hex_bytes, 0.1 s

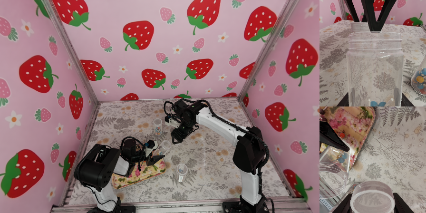R 79 715 413, -30 95 -6, 66 25 71, 56. L -11 773 371, 93 22 30, 31 -1 -95, 54. Camera 866, -2 74 68, 100 2 0

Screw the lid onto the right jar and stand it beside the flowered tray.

8367A282F863837805D90800800800800800800DB1
